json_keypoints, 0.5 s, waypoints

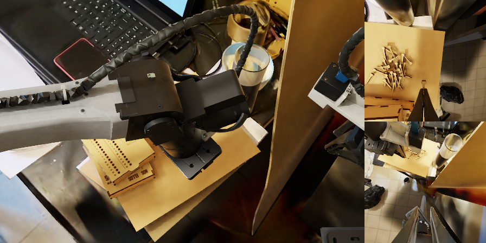R 114 -264 221, 29 40 -87, 82 -58 0, 24. L 142 -72 104, 12 -21 -97, -78 -62 4, 3. Camera -106 -52 748, 43 0 -90, 0 -100 0
{"right": {"points": [79.5, -312.7, 324.9, 96.2, -251.7, 220.6, 131.8, -277.0, 220.6]}, "left": {"points": [127.1, -46.1, 220.8, 133.1, -78.9, 104.9, 151.1, -64.4, 104.1]}}

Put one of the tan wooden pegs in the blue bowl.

{"right": {"points": [79.5, -312.9, 324.8, 96.1, -252.0, 220.4, 131.7, -277.2, 220.5]}, "left": {"points": [291.9, 19.3, 203.8, 303.4, -61.0, 114.8, 322.4, -54.9, 113.9]}}
